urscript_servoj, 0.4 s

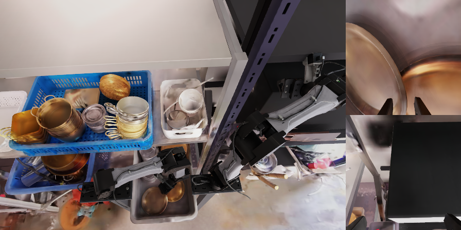R joints -65 90 97 -62 -49 -49, 270 -505 773, 84 -1 -54, -1 -100 1, 92. L joints -71 193 101 -19 6 -111, 63 6 39, -21 33 -92, 61 -70 -39, 27. Camera -175 -36 1307, 53 -3 -85, -7 -100 0
servoj([-1.1394, 1.5679, 1.6888, -1.0887, -0.8548, -0.8599]) # right
rq_move(0) # right
servoj([-1.2408, 3.3772, 1.7684, -0.3359, 0.1007, -1.9387]) # left
rq_move(180) # left

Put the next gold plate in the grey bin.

servoj([-1.2429, 3.3503, 1.7459, -0.3266, 0.0966, -1.9408]) # left
rq_move(177) # left
